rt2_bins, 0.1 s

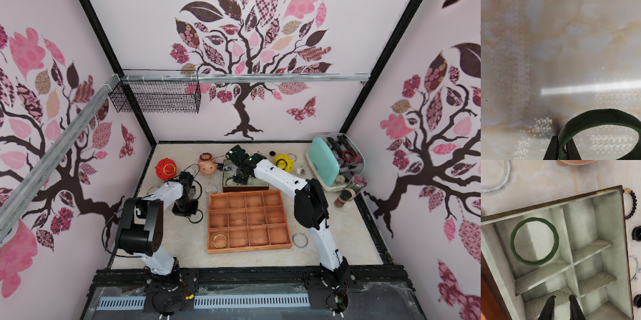R 427 44 107, 45 17 -88, 88 -22 41, 14. L 262 280 17, -2 1 -100, -10 -100 -1, 7. Camera -123 47 883, 64 -1 -77, -1 -100 0

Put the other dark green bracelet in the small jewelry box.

0 114 113 131 126 137 117 221 133 127 142 129 126 123 255
